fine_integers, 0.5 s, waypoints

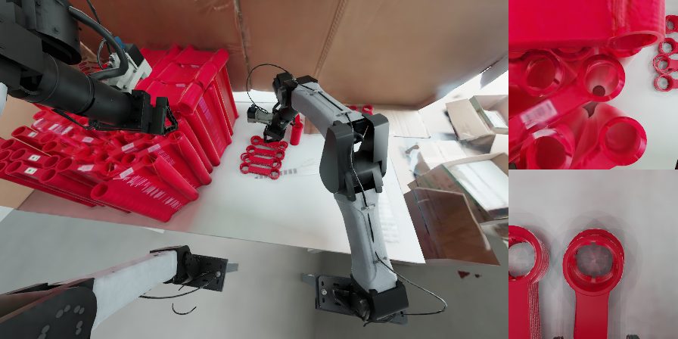R 475 47 46, 6 44 -90, 99 -15 -1, 37. L 276 274 305, 49 1 -87, -1 -100 -1, 92. Camera 43 2 551, 48 13 -87, 13 -99 -8
47483,4694,4561,-21249,-18191,-4876,3698,27597,27396,30453,-30309,280,-7847,9220

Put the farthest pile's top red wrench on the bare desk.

47153,4229,3182,-21608,-18092,-4504,3612,27603,27396,30464,-30307,281,-7854,9220
